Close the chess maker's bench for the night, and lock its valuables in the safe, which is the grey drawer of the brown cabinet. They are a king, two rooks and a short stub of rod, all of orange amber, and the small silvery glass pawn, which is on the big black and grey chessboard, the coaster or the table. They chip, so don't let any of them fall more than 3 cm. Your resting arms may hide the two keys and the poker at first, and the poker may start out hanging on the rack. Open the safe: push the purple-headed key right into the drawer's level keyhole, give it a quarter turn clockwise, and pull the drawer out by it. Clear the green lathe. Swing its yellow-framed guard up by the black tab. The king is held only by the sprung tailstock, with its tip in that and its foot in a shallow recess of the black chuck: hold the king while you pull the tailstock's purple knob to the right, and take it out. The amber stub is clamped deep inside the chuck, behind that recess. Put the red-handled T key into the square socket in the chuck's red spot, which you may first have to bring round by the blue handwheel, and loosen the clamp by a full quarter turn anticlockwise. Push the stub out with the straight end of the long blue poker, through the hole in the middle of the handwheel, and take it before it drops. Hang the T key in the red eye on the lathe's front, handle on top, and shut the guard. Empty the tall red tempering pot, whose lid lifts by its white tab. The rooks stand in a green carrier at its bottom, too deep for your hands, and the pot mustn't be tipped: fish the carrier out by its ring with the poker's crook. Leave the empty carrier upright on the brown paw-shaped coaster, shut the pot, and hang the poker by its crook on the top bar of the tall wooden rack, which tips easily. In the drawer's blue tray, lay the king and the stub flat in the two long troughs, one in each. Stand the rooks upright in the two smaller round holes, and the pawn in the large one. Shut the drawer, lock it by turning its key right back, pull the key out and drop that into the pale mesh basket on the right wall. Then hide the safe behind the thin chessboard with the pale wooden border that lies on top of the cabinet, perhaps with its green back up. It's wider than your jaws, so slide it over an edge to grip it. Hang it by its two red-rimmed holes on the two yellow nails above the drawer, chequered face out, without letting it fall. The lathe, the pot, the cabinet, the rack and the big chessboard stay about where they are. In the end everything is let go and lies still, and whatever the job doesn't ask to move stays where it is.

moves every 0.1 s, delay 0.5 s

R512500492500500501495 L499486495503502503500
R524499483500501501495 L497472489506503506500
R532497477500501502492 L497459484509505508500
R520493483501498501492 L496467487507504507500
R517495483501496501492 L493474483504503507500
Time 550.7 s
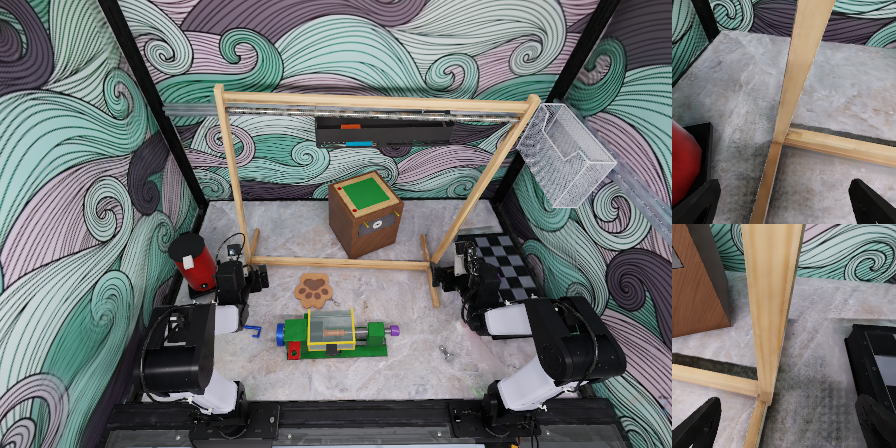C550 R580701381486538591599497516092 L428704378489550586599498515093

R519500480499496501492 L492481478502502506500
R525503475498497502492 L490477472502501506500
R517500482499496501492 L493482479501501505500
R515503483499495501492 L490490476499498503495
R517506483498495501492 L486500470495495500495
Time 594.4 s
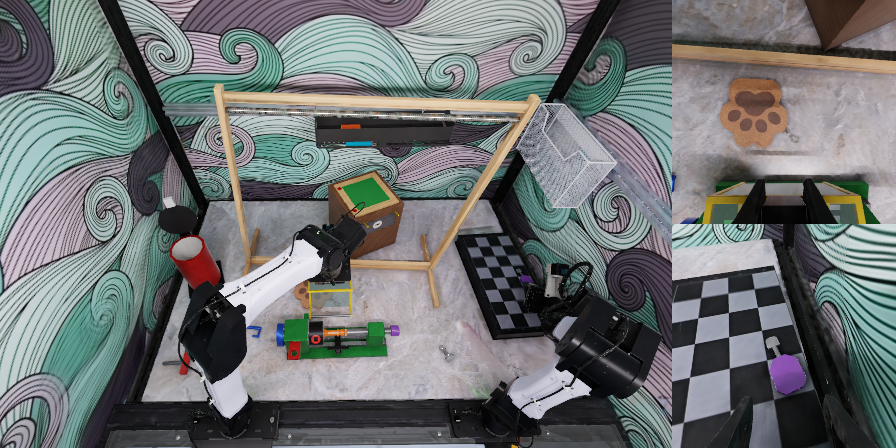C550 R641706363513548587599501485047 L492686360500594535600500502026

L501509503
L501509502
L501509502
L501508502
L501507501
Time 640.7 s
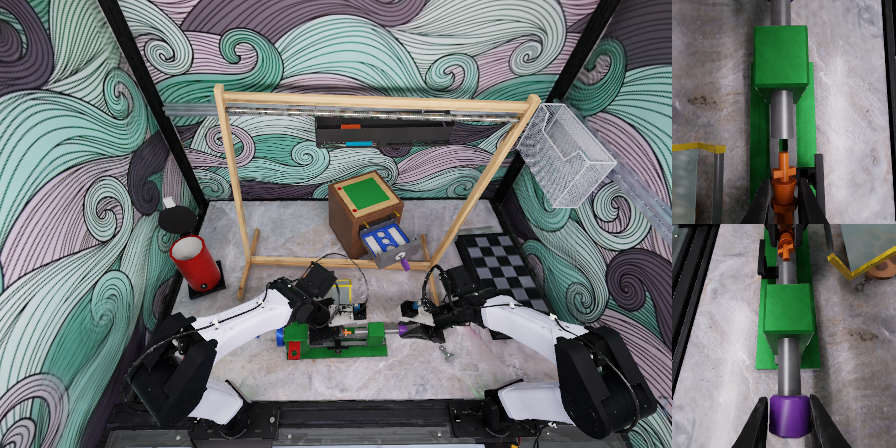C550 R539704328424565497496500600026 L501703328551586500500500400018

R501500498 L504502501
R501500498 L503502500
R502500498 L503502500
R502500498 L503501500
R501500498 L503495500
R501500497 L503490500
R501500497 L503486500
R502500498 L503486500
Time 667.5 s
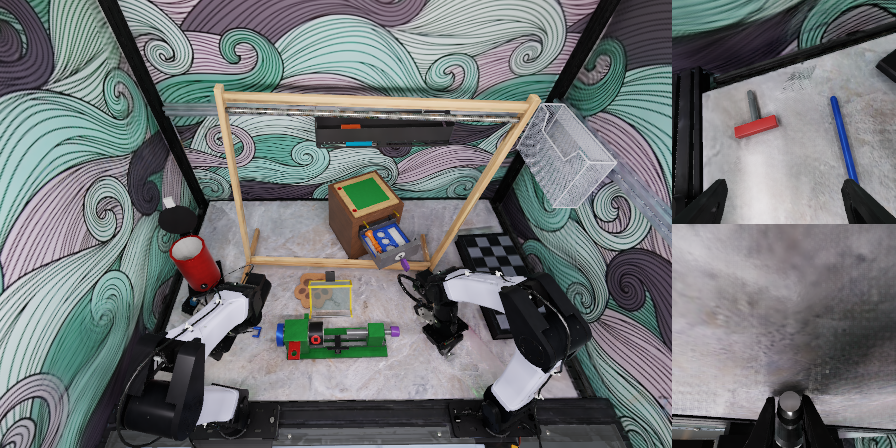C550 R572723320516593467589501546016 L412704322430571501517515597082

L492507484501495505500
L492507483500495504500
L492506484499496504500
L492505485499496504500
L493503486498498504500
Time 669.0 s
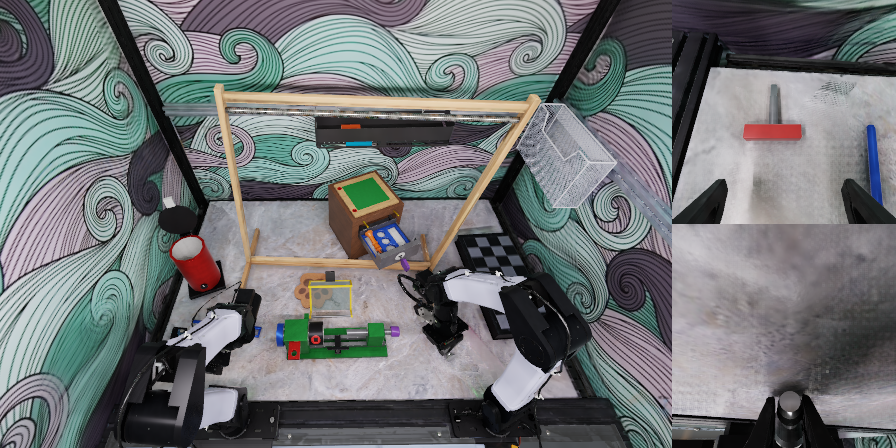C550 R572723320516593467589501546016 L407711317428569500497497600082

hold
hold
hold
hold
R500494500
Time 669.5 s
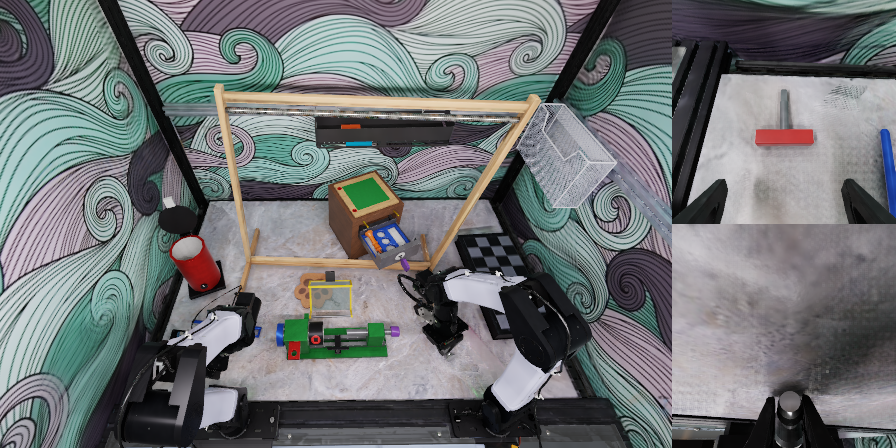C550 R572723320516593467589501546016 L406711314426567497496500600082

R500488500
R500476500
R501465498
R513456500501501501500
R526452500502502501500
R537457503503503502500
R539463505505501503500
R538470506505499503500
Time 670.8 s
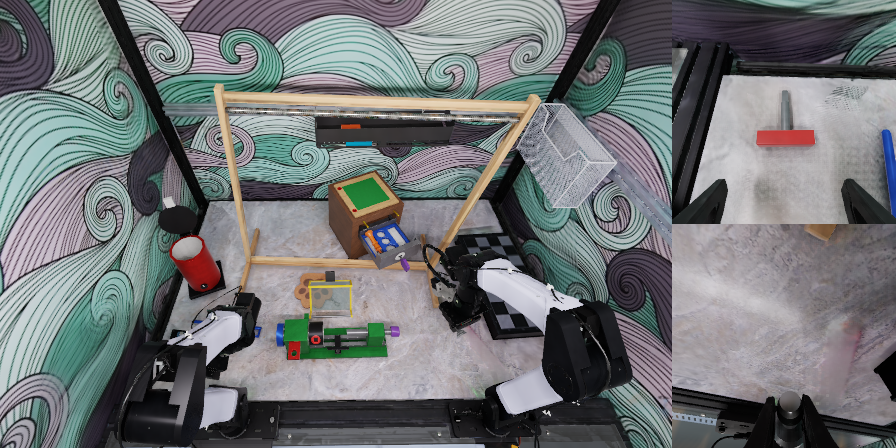C550 R578706331504599486592502538016 L406711314426567497496501600082

R519480509509497505500
R519480512511497506500
R520480513512498507500
R523478517517499506500
R521480519520498506500
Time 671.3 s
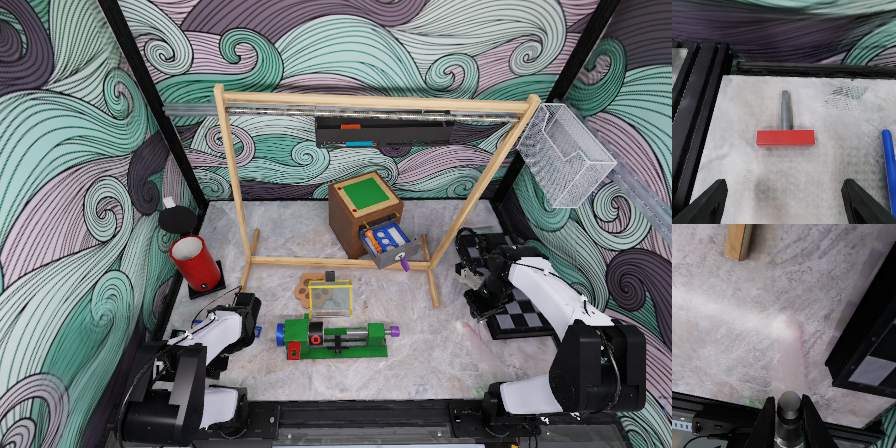C550 R593698338499600500594501534016 L406711314426567497496501600082

R521481520524498506500
R521484520525498506500
R517489519526498506500
R515491519526498506500
R514490520527498505500
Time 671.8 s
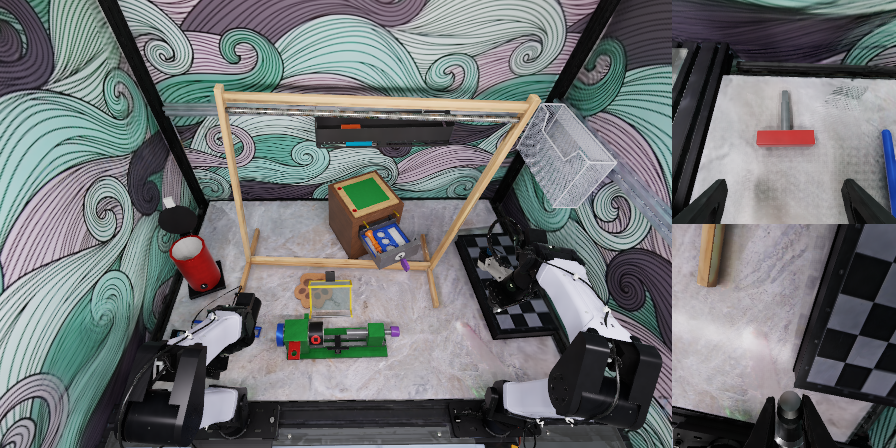C550 R602692344493598518595501532016 L406711314426567497496501600082

R515487522529498505500
R515486523530498504500
R516485523530498504500
R516483524531498503500
R517481524531499503500
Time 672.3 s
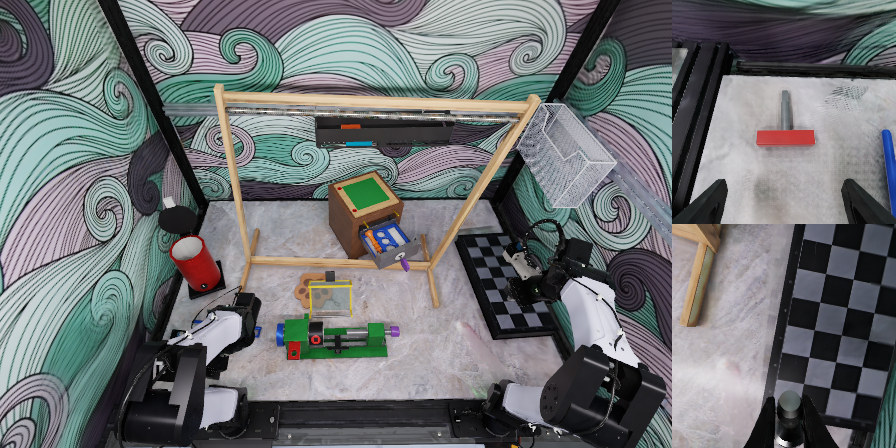C550 R613689350490587548597497526016 L406711314426567497496501600082

R517481524531500503500
R518481525531500504500
R518484528531502505500
R518486529531503505500
R512492536527506505500
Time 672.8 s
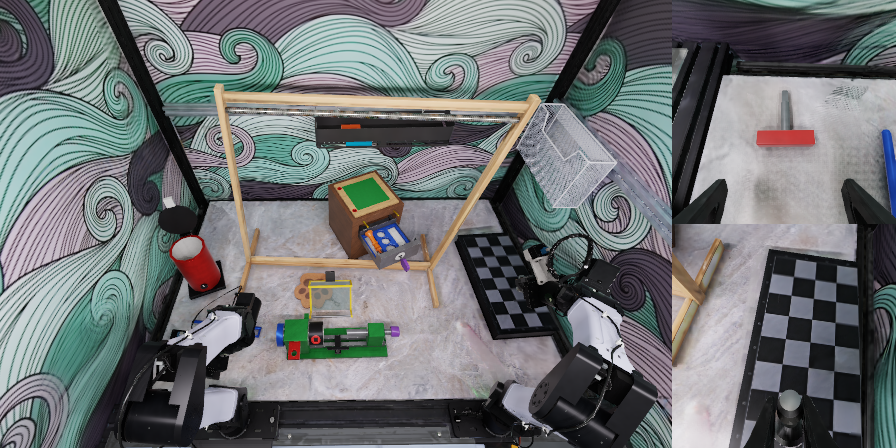C550 R622688357490566575598493520016 L406711314426567497496501600082

R508495541524509505500
R504493539519509503500
R503498534514510502500
R505500528510512502500
R503508524505511503500
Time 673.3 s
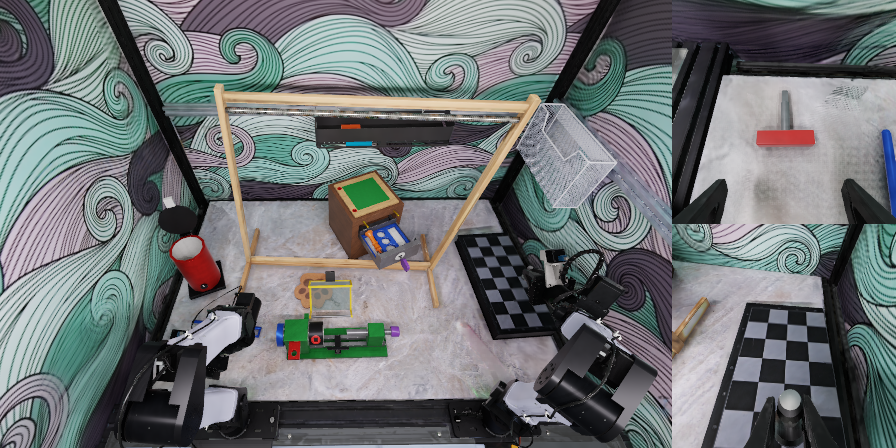C550 R629688365492541591599494512016 L406711314426567497497501600082

R502508517503510503500
R504510510502508502500
R506510506502507501500
R505514504501505501500
R502511502500504500500
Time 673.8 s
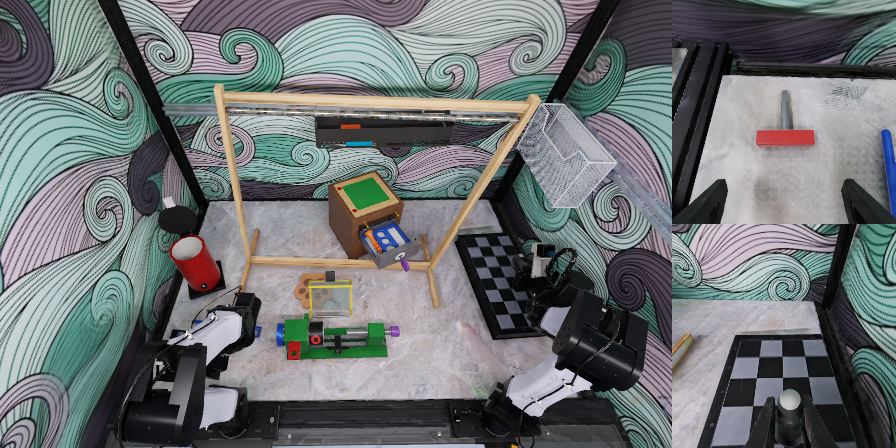C550 R628693379497525597600499503016 L406711314426567497497501600082

R500509501
R500508501
R500512500
R500515500
R499514500
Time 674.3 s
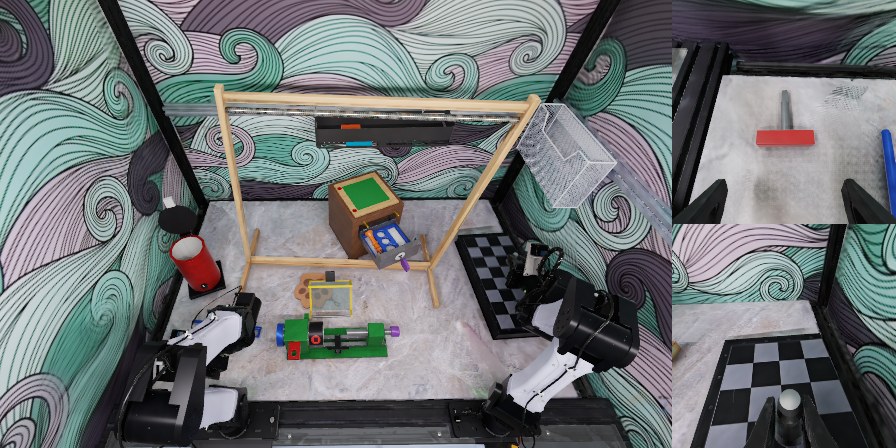C550 R629697382502524597600500498016 L406711314426567497497501600082

R499510500
R499506500
R499504500
R499505500
R499506500
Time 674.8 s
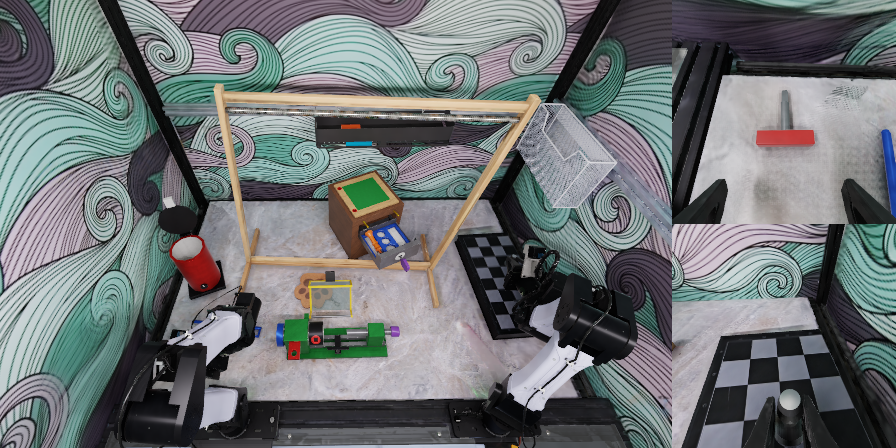C550 R629700382502524597600500498016 L406711314426567497497501600082

R499506500
R499506499
R500504499
hold
hold
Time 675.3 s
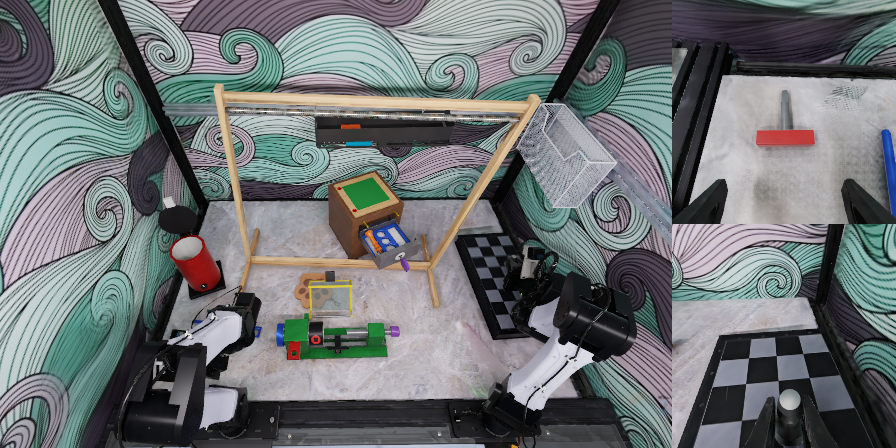C550 R629700382503523597600499497016 L406711314426567497497501600082

hold
hold
R499504500 L495505500
R499507500 L489511500
R499511500 L485516499500499499500
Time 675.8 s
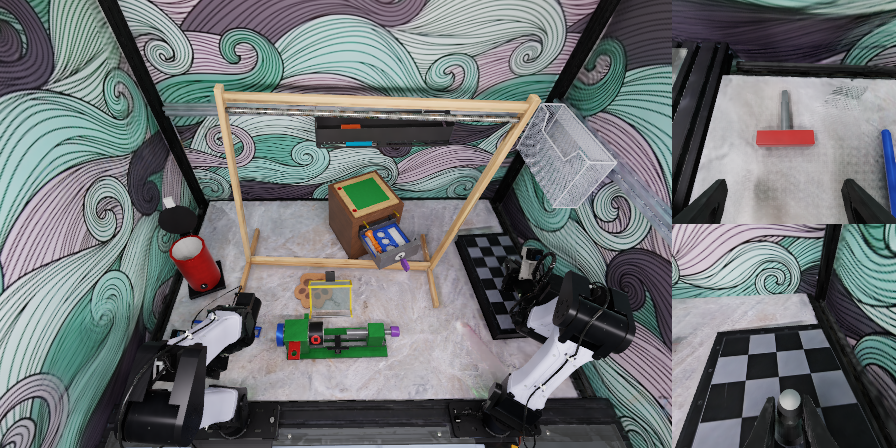C550 R629702382504524597600500496016 L406711314426567497497501600082

R500511500 L483518499
R501507501 L484516502
R501503501 L486514504
R501500501 L488512505
L492508505
R501500500 L493507505
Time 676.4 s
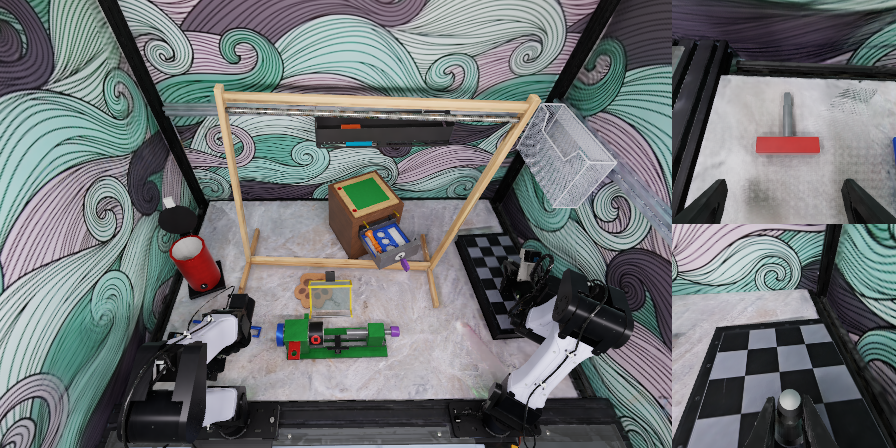C550 R628705382504525597600501496016 L403714313426567495495501600082

L494506503
R500501500 L493508501
R500502500 L493508500
R500503500 L493509500
R500502500 L495507501
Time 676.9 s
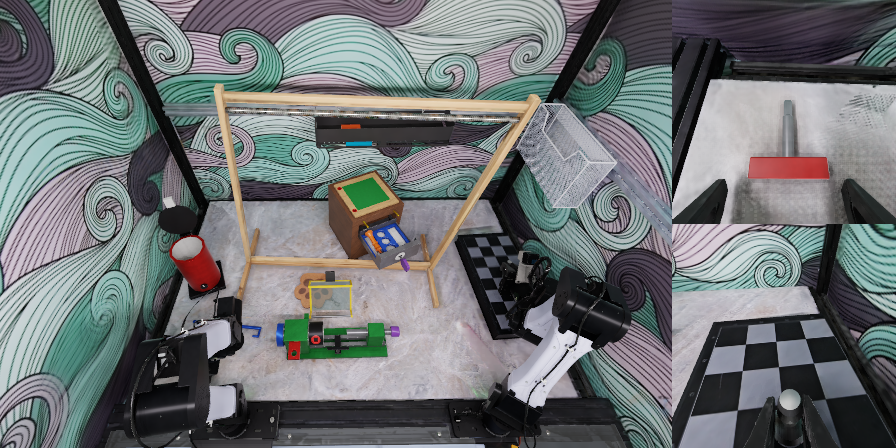C550 R628707382504525597600500496016 L399719313426568495495502600082

L497505501
L499503501
L499502499
L500502498
L500503498
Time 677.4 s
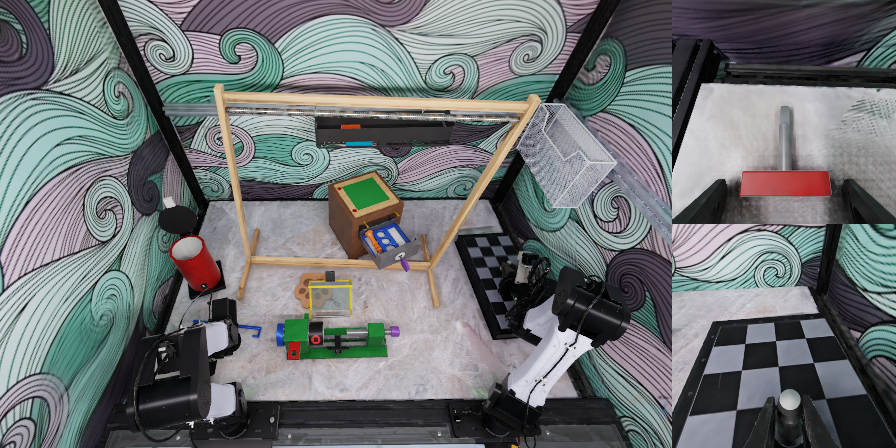C550 R628708382504524597600500496016 L396721314426567495496502600082

L500502498
L500502498500499500495
L501502498500499500495
L501502498500499499490
L501502499500499499490
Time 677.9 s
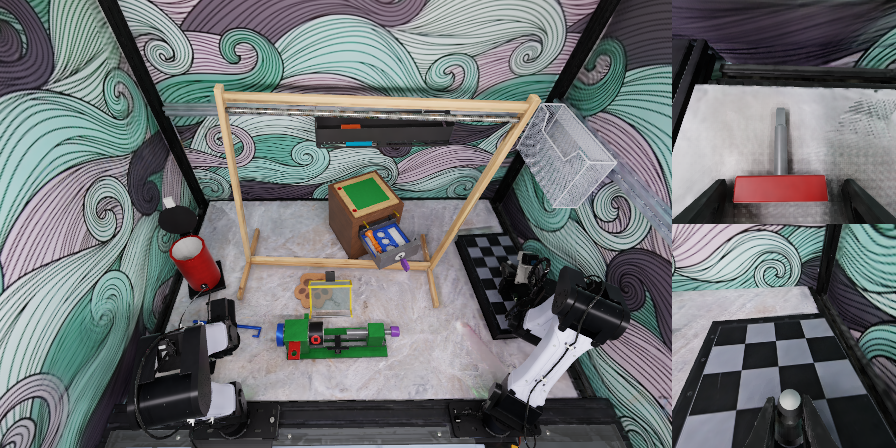C550 R628708382504524597600500496016 L396721314426567497497501600082

L501502499500499499490
L501502499500500499490
L502502500500500499490
L502502500500500499490
L502502500500500499490
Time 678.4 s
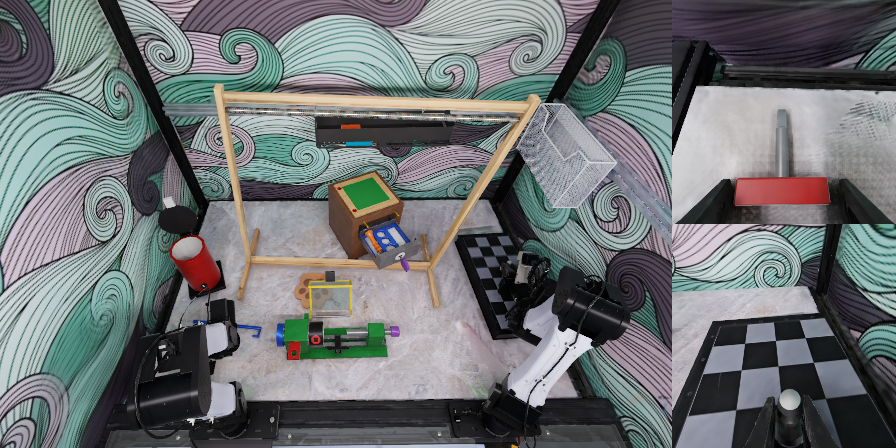C550 R628708382504524597600500496016 L395721314425567496496501600073

L502502500500500498495
L502502500500500498495
L502501500500500499495
L501501500500500499505
hold
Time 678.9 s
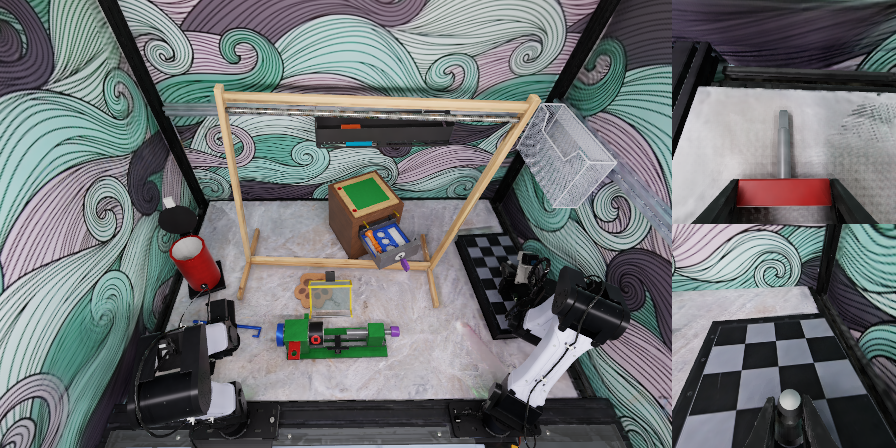C550 R628708382504524597600500496016 L395721314425566496496501600062

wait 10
R500501500501500500490 L502486501499502499490
R500502500 L503471502498503499490
L502471502498503500490
L502468504492508505490
L505469504486514508490
L506469507483519510490
L505469510483521511490
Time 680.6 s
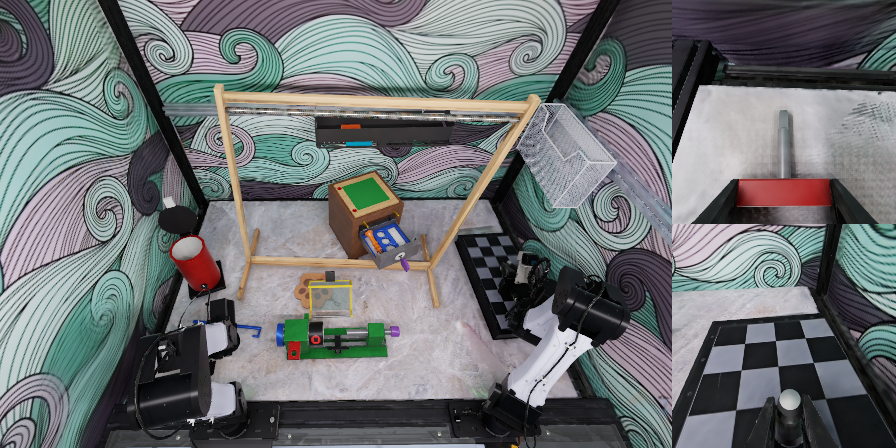C550 R628708382504524597600500496016 L396721314427568496496501600061

R500501499499500501531 L504471509483521512490
R500501499499500501531 L503471510483522514490
R501501500499500501520 L502470510483523515490
R501501500 L502469511484523516490
L501468512484523517490
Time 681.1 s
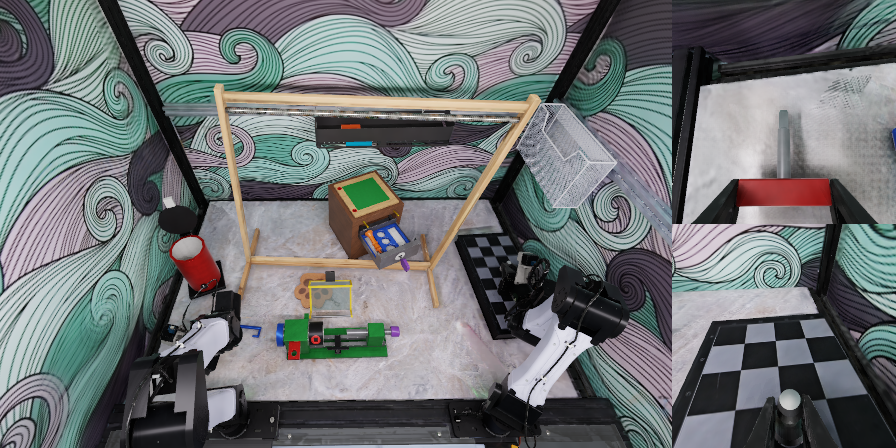C550 R628708382504523597600500496016 L402714316431573499511511599061

L501467513485524518490
L501467513485524519490
L502466513486524519490
R501498500 L502466513486524520490
R501497500 L503465514487525520490
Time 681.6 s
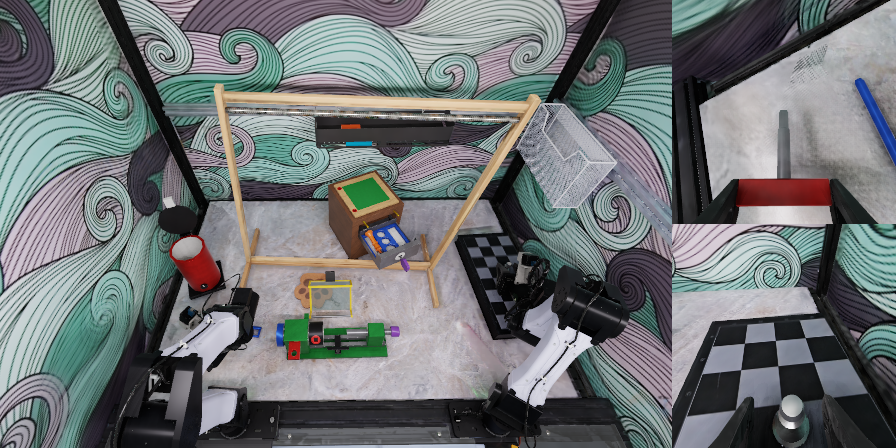C550 R628708382504524597600500496045 L409710319431572504540534585061

R501491497 L503465514488525520490
R501486494 L504464514488526520490
R500479492 L504464515489526521490
R499477490 L505463515489526521490
R498475489 L506463516490526521490
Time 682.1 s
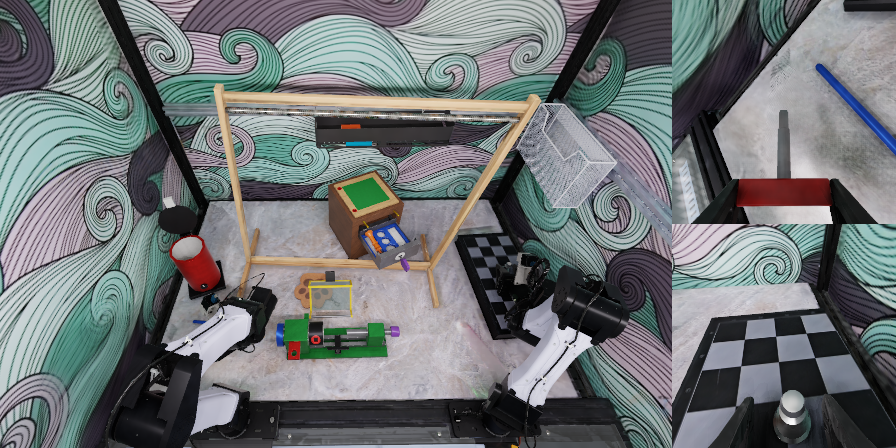C550 R628709382504525597600501496045 L415705321428568509557551565061

R496473489 L507462516491526521490
R495470486498498501500 L507463516491526521490
R494469483497497501500 L508463515492526521490
R494483485496497502500 L504468515496520519490
R484491482494493502500 L504468515497520519490
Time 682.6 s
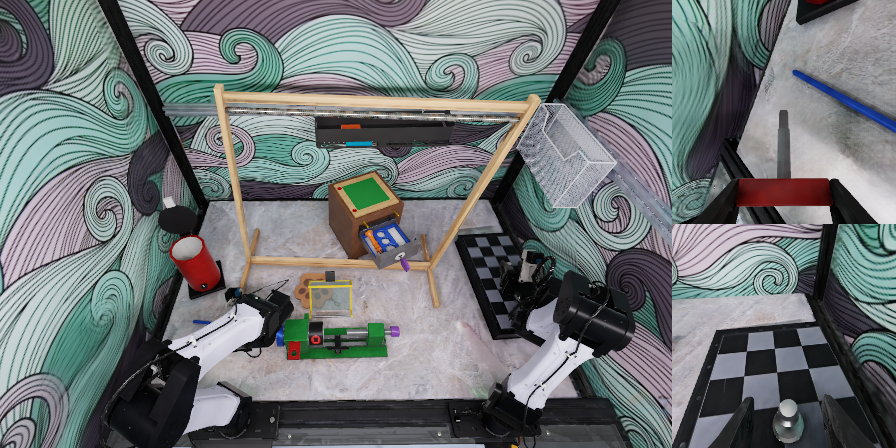C550 R629701380505523597600500495045 L420700322425563518565567535061

R474497479492490502500 L506467515497520519490
R472496479494489501500 L507468516498520517490
R465501480494486500500 L508469517499519517490
R460512480493483500500 L507470516499519517490
R453518478492481500500 L509470516499521517490
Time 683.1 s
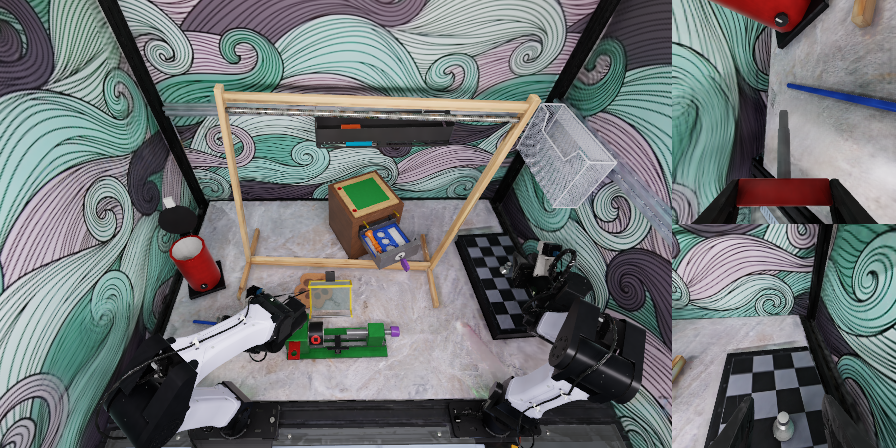C550 R629685376506519598600498494045 L426694324424558528562578506061

R464514484494485500500 L506473516502517514490
R461510485495483499500 L507473516502517514490
R457510484495482499500 L509473516501518514490
R452510480495480499500 L512473517501520514490
R460509483496483499500 L510475516502517513490
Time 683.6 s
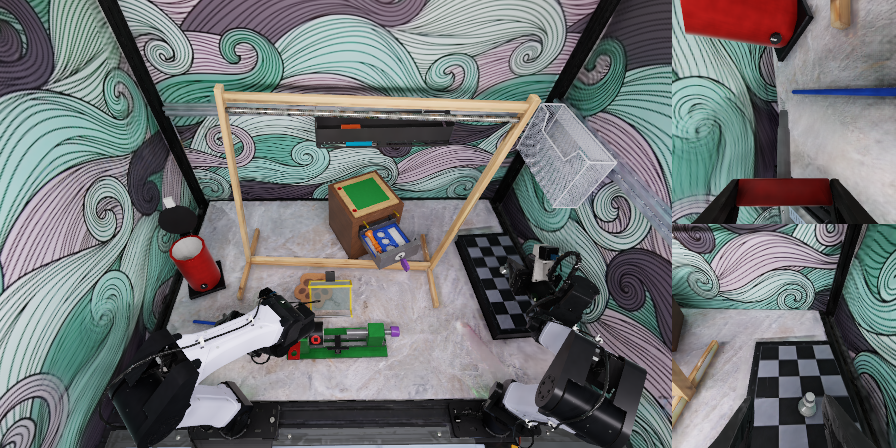C550 R619682368494524597600498506045 L429689324423553535553584487061

R466510485496485500494 L508476516502516512490
R469511487496487500494 L508477516503515512490
R470510487496487500500 L509478516504515511490
R473508488497488500500 L508478516504514510490
R477507489497490500500 L508479516505513509490
